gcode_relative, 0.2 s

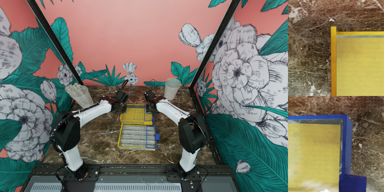R 382 -131 92, 36 0 -93, -2 -100 -1, 0. L 394 107 84, 41 0 -91, -3 -100 -1, 4. Camera -52 -61 799, 64 -1 -77, 0 -100 1

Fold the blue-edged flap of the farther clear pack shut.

T1 G91 G1 X-0.2 Y-1.0 Z-6.3
T2 G91 G1 X0.0 Y0.0 Z0.0 A0.0 B0.0 C0.0 S0.0
